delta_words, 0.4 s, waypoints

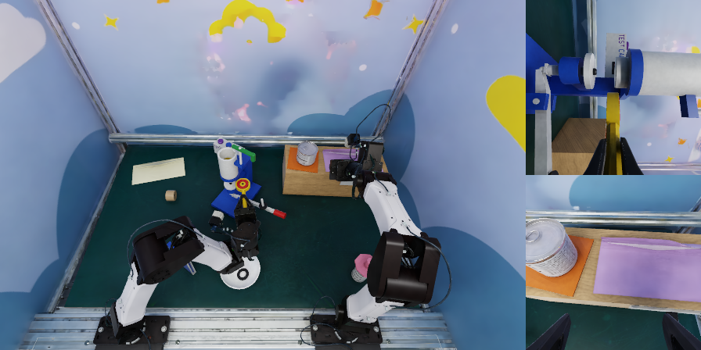R 292 661 586, -4 63 78, 100 1 4, 85. L -49 728 492, -14 -1 99, -5 -100 -2, 13. Camera 880, 2 77 63, 100 -2 0

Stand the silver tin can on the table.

R left 48 down 9 away 11 tipnear 9 ccw 2 tipright 1 open 8 L right 1 down 12 tipnear 1 tipleft 2 close 13
